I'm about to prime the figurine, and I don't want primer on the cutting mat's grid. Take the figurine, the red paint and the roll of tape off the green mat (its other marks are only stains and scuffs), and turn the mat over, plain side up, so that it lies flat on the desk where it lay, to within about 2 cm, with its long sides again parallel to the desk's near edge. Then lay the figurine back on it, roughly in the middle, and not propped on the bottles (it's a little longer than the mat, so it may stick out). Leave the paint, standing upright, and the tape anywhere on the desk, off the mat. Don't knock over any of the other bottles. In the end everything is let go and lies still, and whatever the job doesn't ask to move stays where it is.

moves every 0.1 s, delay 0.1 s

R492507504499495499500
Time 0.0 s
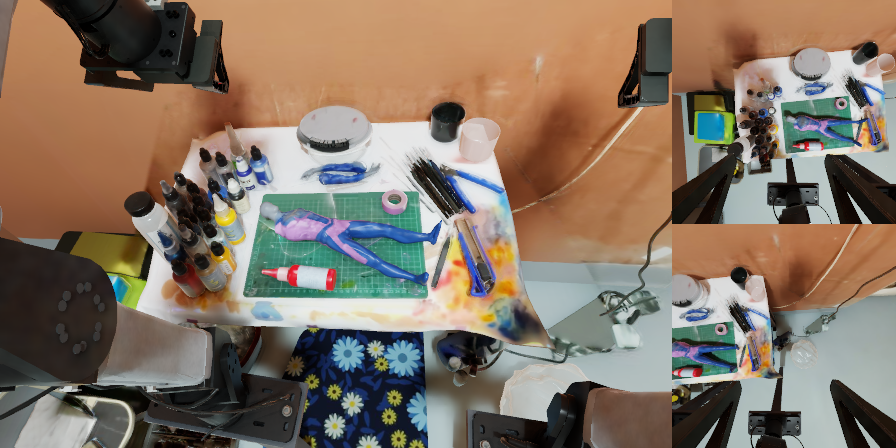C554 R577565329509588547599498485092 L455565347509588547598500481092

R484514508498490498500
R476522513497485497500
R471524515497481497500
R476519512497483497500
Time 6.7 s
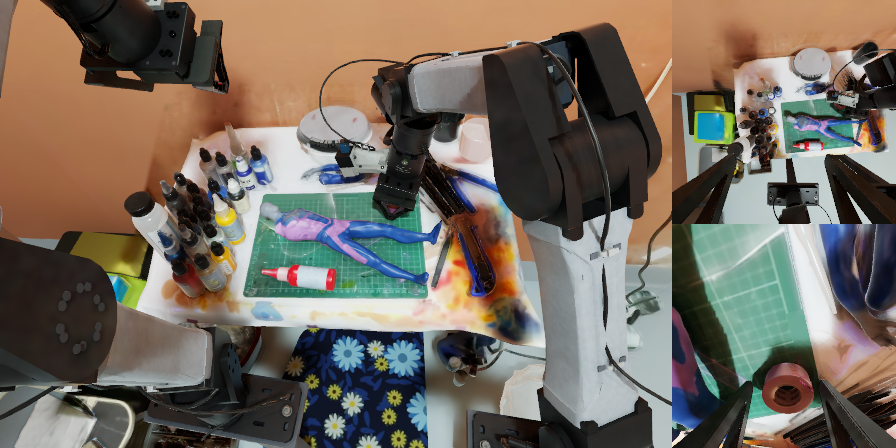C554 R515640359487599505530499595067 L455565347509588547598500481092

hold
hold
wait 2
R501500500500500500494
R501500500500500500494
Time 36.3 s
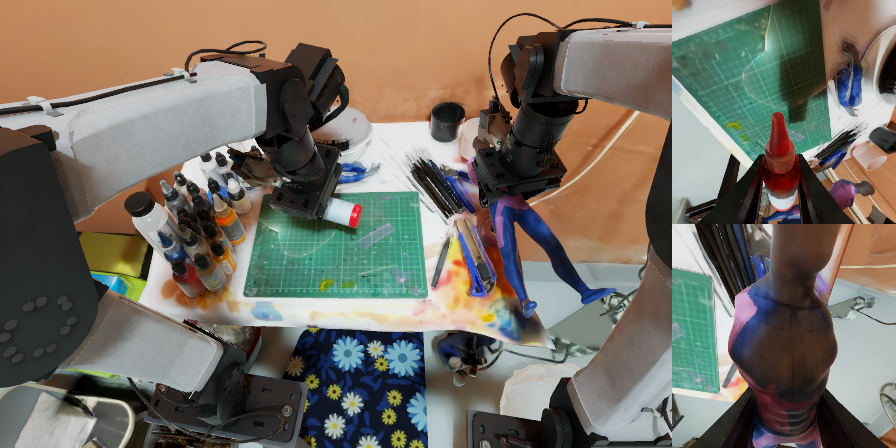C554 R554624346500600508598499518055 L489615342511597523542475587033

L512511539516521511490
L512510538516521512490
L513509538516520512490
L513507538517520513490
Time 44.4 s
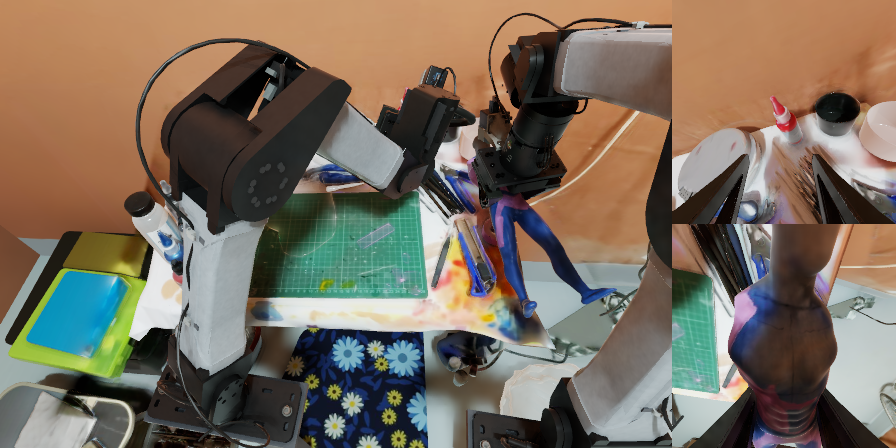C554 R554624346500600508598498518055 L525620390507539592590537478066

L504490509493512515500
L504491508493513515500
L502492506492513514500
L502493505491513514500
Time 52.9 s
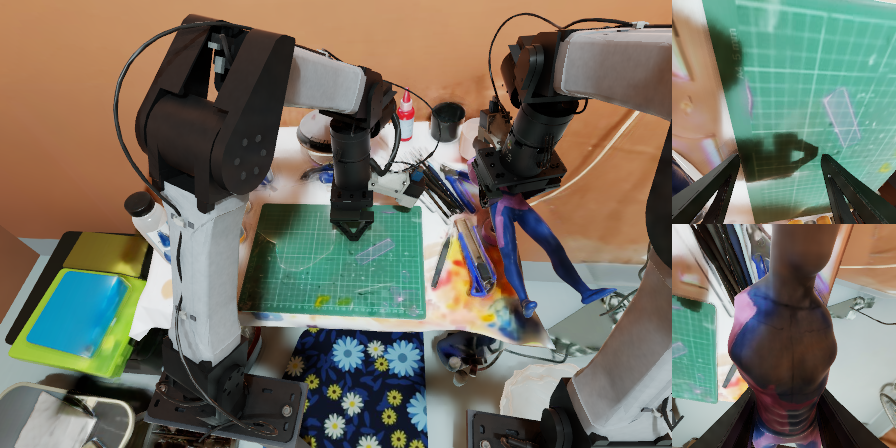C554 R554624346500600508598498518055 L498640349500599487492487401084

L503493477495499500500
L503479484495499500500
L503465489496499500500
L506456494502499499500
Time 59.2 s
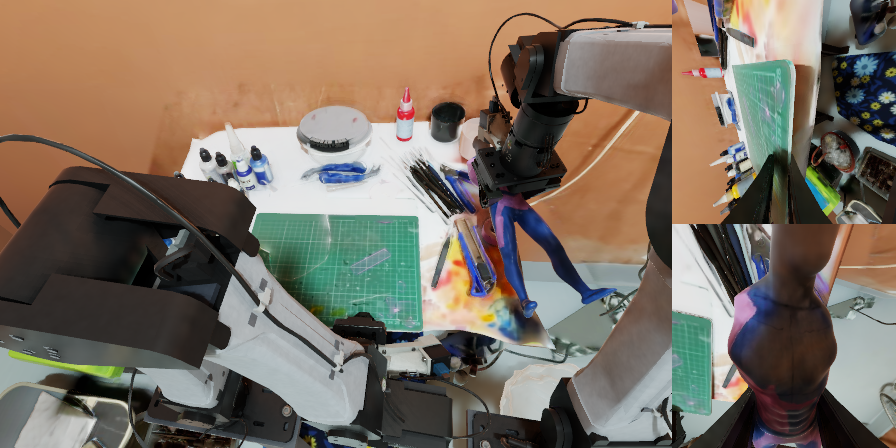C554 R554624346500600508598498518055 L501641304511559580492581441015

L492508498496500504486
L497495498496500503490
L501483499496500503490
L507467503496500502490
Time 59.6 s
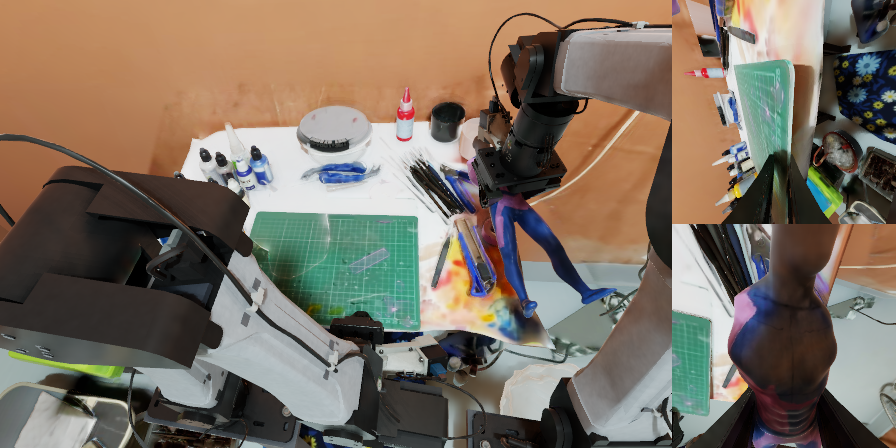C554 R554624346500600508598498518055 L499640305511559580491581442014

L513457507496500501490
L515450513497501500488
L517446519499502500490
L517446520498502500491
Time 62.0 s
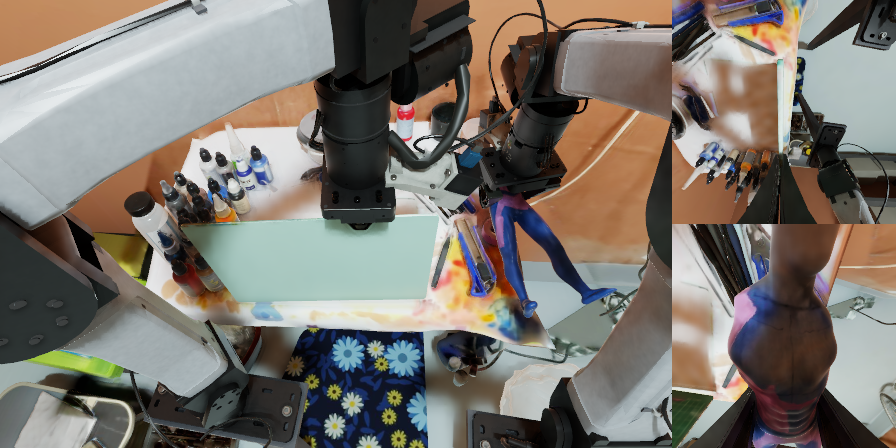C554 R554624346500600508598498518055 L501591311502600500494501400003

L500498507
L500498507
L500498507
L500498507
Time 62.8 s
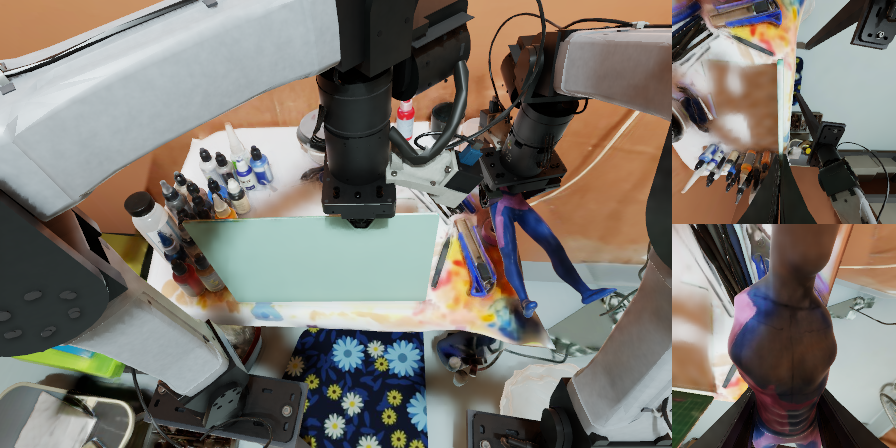C554 R554624346500600508598498518055 L501591312501600498493498400003

L499497503
L500497503
L500498502
hold
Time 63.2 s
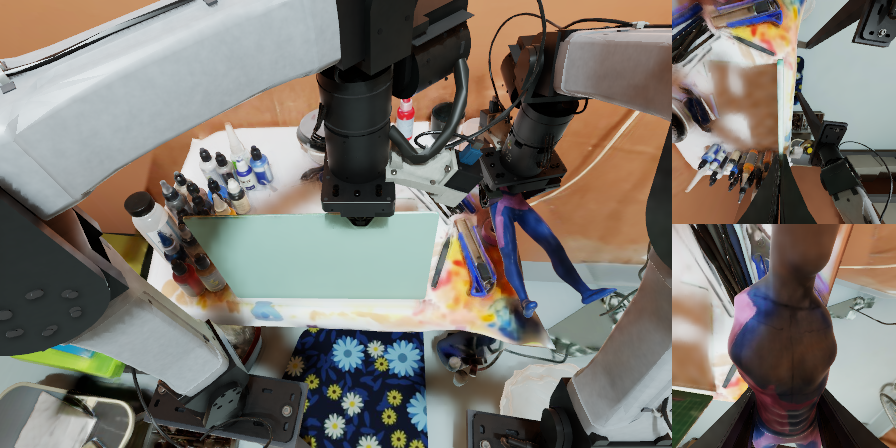C554 R554624346500600508598498518055 L501590312501600499492499400003

hold
hold
hold
hold
L500503500500499499515
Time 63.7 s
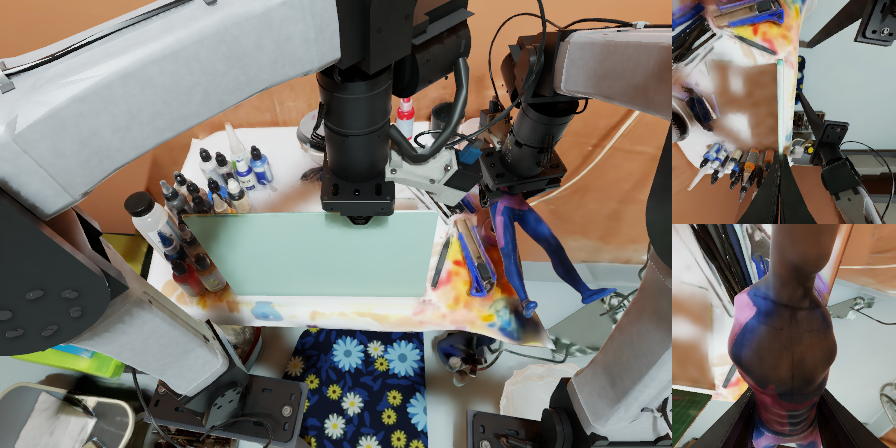C554 R554624346500600508598498518055 L501590313501600500492500400003

L500507502499499499515
L499513504498499500514
L499519506496500500505
L496521512491500501505
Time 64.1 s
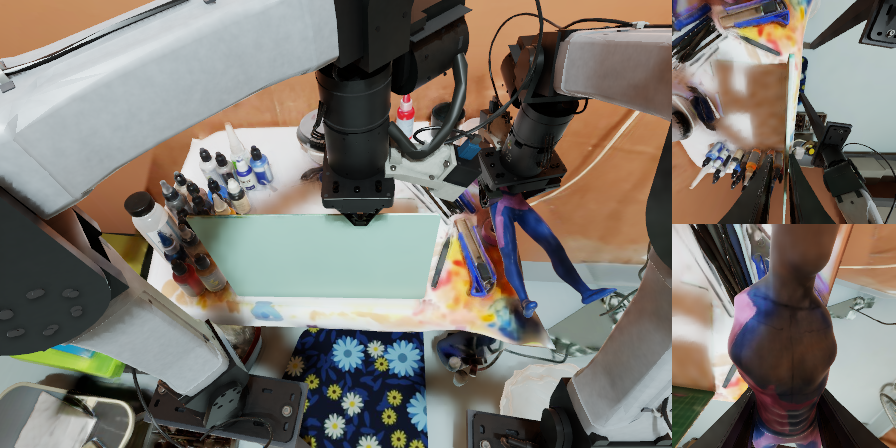C554 R554624346500600508598498518055 L501591315502600502493502400019

L495521518486501502500
L497520527484502501500
L502515532484504499500
L504514532486505497507
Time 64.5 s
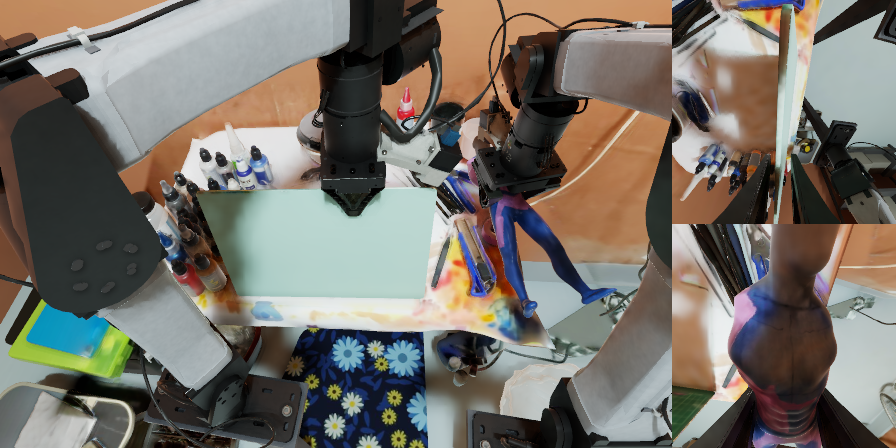C554 R554624346500600508598498518055 L499596324498600492497492400022

L505518531488505497506
L506522530490504497507
L505524528490504497500
L505528527490503497506
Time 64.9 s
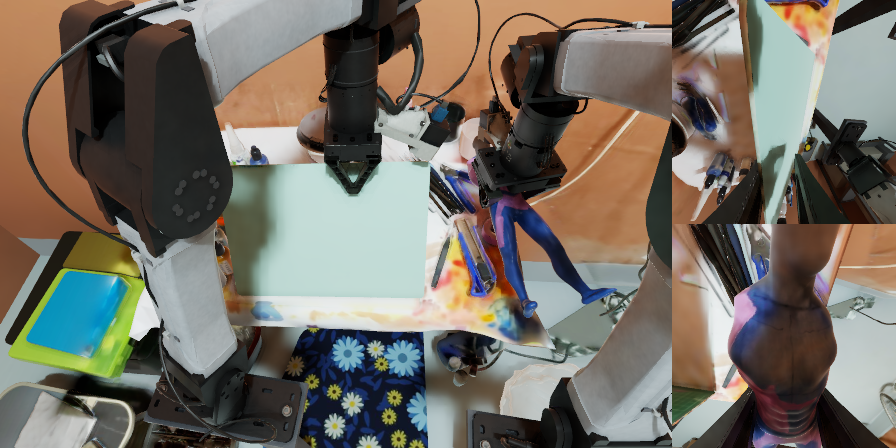C554 R554624346500600508598498518055 L499601337498599484496484401031

L505530526490503497500
L505534524489502497507
L505536522489502497505
L505539519488501497508
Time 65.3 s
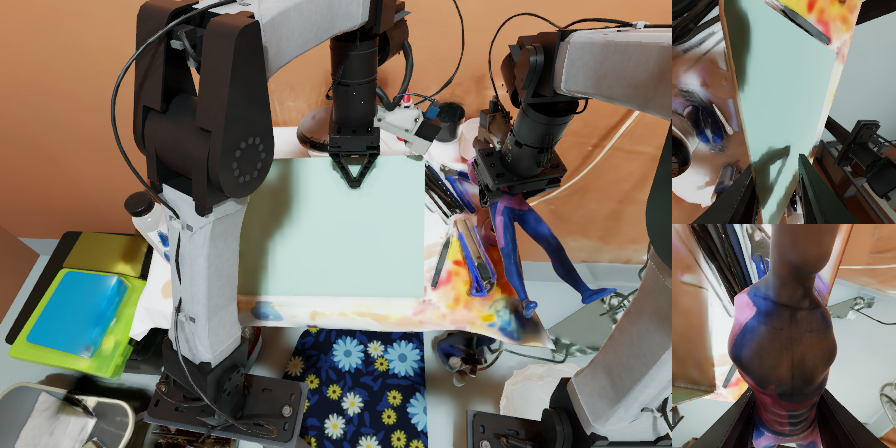C554 R554624346500600508598498518055 L500610348497597477495476403039

L505540517488501497506
L505543513488501497511
L505541509488501497508
L504530504490500496500
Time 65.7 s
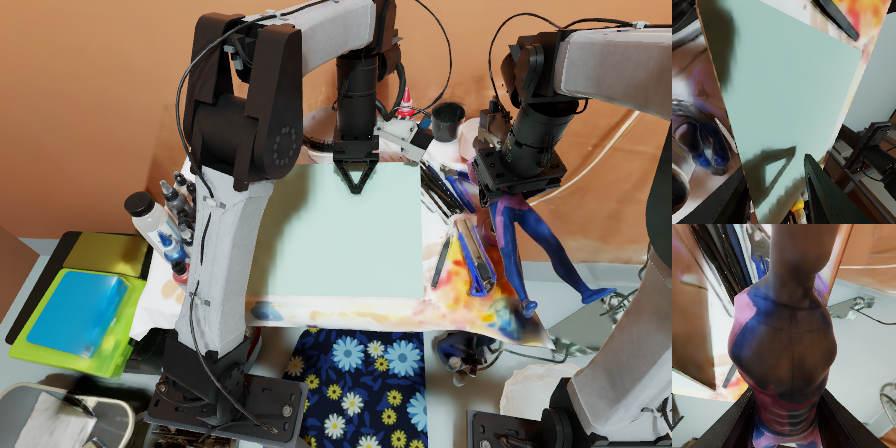C554 R554624346500600508598498518055 L500622355496595468494467406051

L505526502492500496509
L505523501494500496509
L505523501495500496500
L505520500495500496500
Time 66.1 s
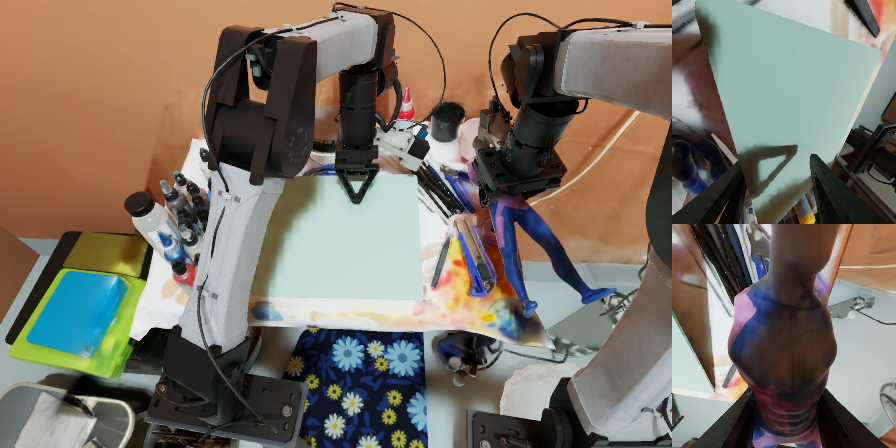C554 R554624346500600508598498518055 L500630357496593463494463407061

L505517501498499496505
L505515502500499496505
L504514500501499497500
L502515497500499498500
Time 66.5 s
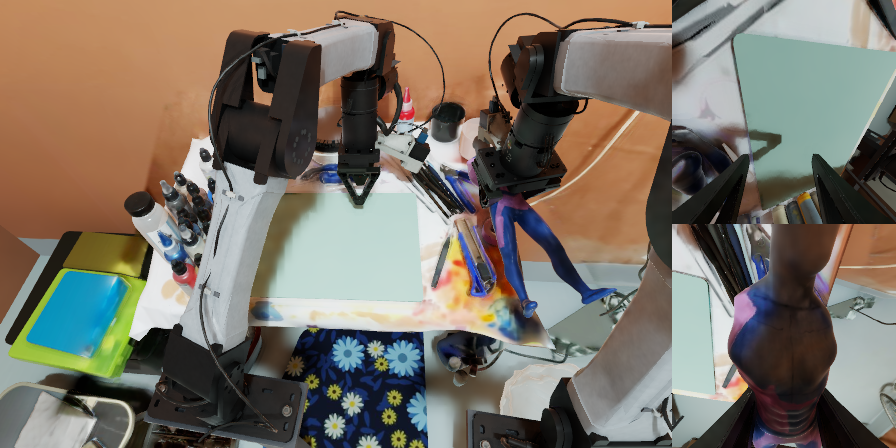C554 R554624346500600508598498518055 L501633360498594466493466406066

L501514496501499499500
L501511497502499499500
L500508496502499500500
L500503494
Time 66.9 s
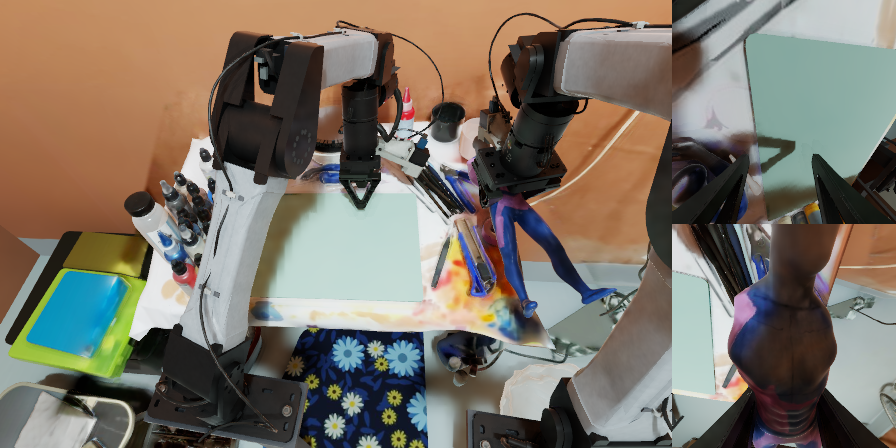C554 R554624346500600508598498518055 L502638361499595469492469405066

L499499493
L499499493
L499499493
L500499493
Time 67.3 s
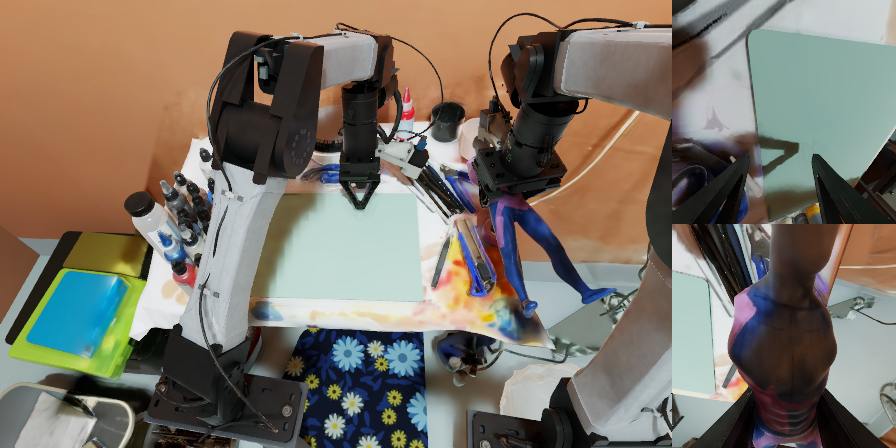C554 R554624346500600508598498518055 L501638361499596470493470405066

L500499495
L501499497
L501499498
L501499499
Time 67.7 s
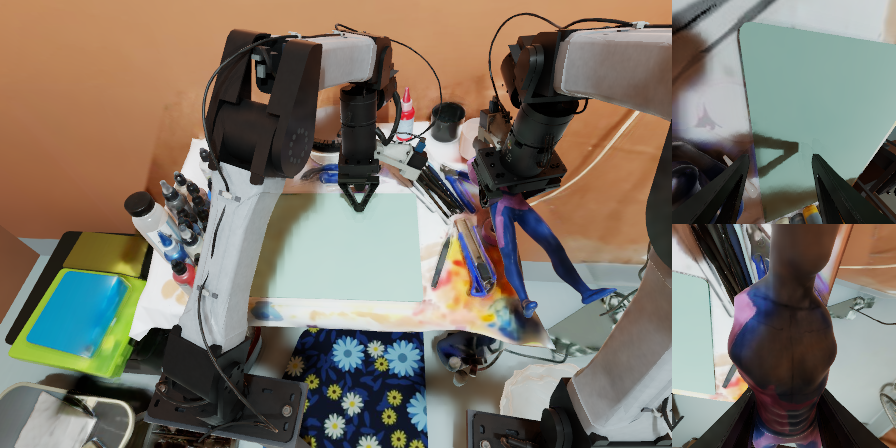C554 R554624346500600508598498518055 L501638360498595470494470405066

hold
L502499500
L502499500
hold
hold
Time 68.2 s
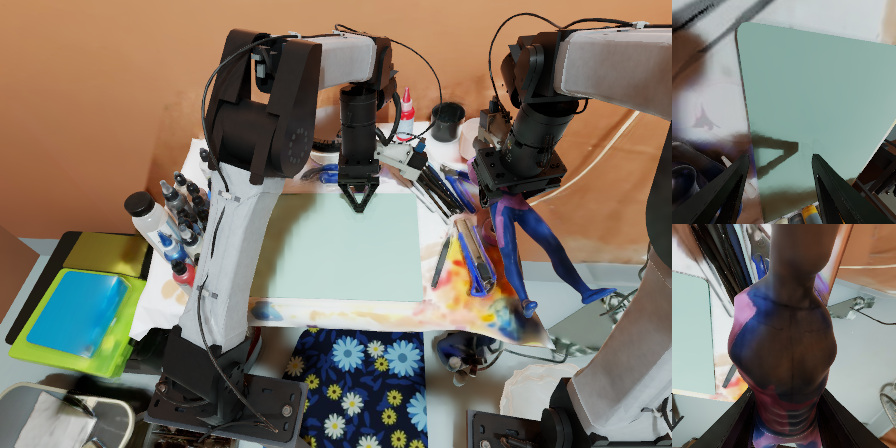C554 R554624346500600508598498518055 L501638360499595470494470405066

hold
hold
L500490502502501499500
L500481503
L498468505507501499500
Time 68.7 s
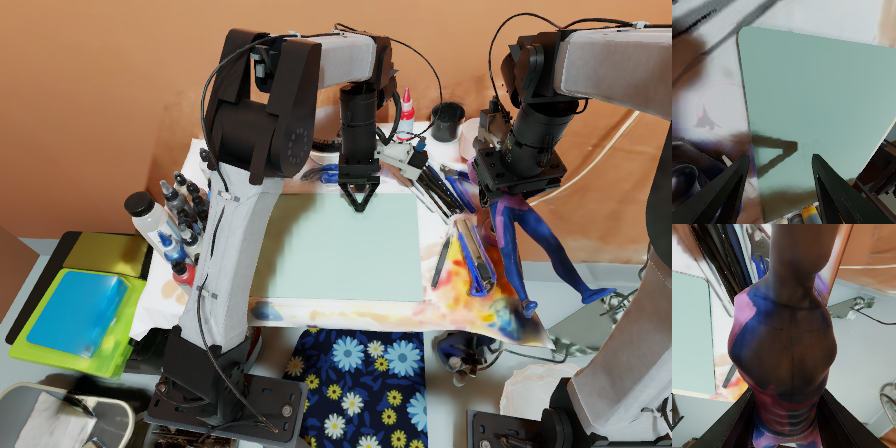C554 R554624346500600508598498518055 L501637360500595470494470405066

L496459506511501499500
L496465506511500500500
R492500499500495500490 L490466502512499501505
R485499499500491500490 L483472499511498502500
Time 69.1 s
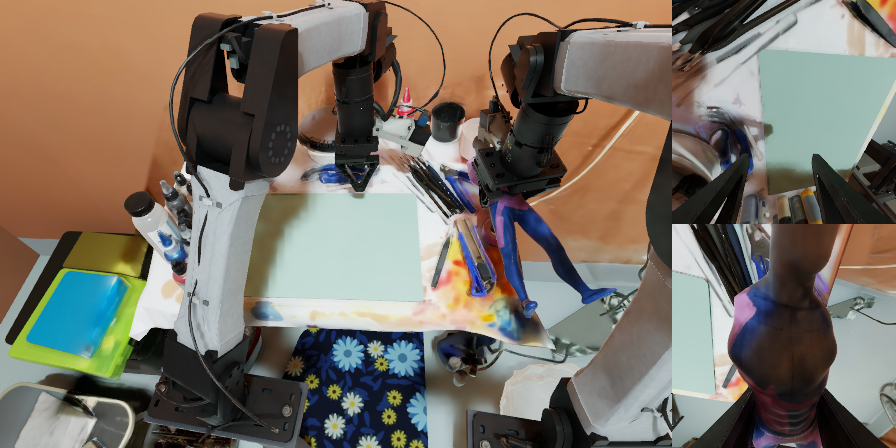C554 R554624346500600508598498518055 L501625362504598481493482402067

R484500499500490500490 L483479499509498502500
R476499498500485500490 L477478498508495500500
R471499497500482500490 L469480496507491498500
R471499497500482500490 L467484495505489498500
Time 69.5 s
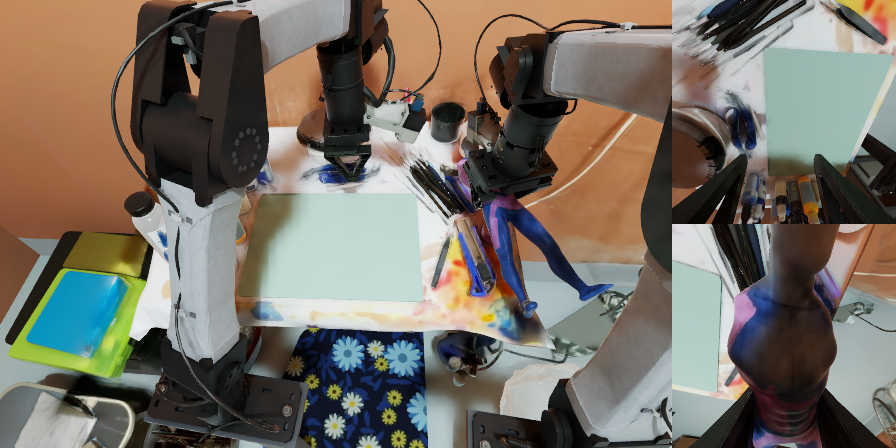C554 R550624346500600508596498526055 L497615360506599492495492400070

R471499497500481500490 L466484494504488496500
R471499497500481500490 L466485492503488494500
R471499497500481500490 L466487491501488493500
R470499497500480500490 L466485491502487491507
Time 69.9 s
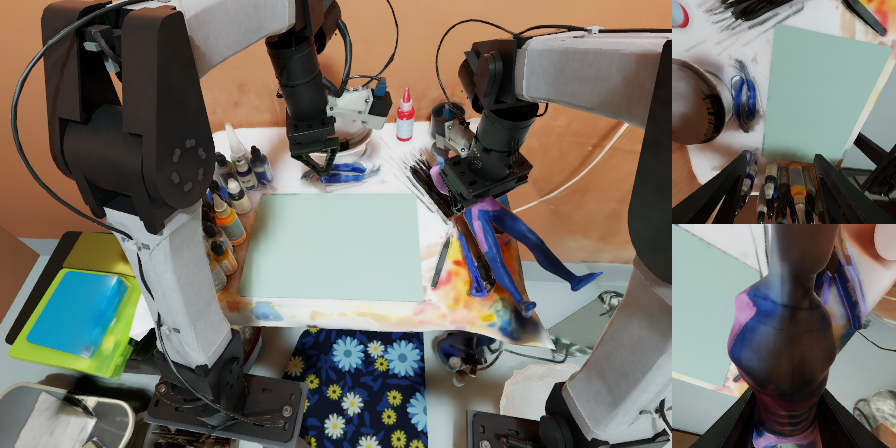C554 R542624345499600508590498543055 L486608358512599500508499400070

R469499498500480501490 L467485491502488490507
R469498499500480501490 L469486491501489491500
R468498500500480501490 L469486491502489491500
R466498500499479501490 L468487489501490490500
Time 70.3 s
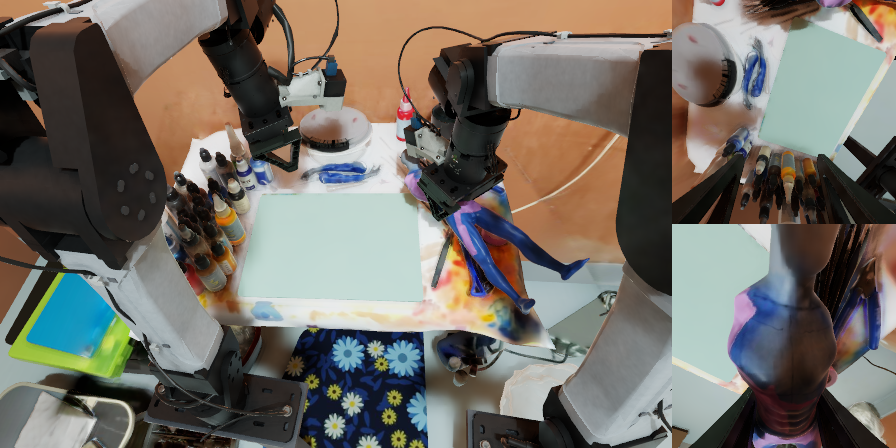C554 R533623343497600509581497559055 L474601355521597508524503403076

R467500500499480501490 L469487489501491491500
R467503499498480501490 L470486489501491490505
R466503499498480501490 L470486487501491490505
R467503499498480501490 L471487488501492490500
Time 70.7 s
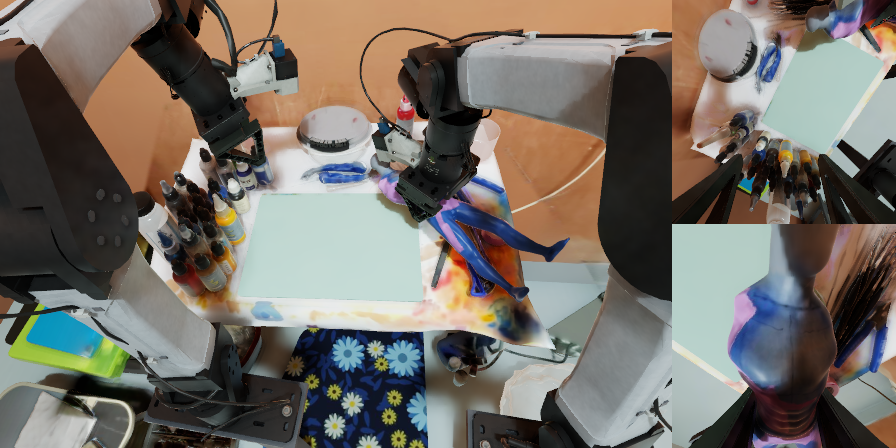C554 R525622343496599509568496573055 L463595353529594517539505408080

R466502498498480501490 L471486489501492490500
R466502498498479501490 L470486489502492489500
R467503498498480501490 L471485492503493490500
R462503498498478501490 L472481494504493490500
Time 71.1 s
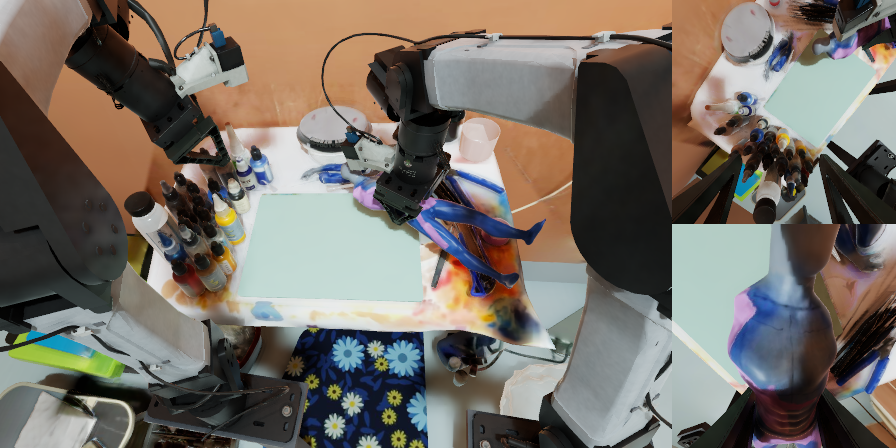C554 R516622342495600508553496584055 L451590348535591523552501415081

R458503496498475501490 L473478496505494491500
R454503496498472501490 L482482501506497494500
R453503495498471501490 L492490504504500496500
R453505496498474501490 L499496504502503498500
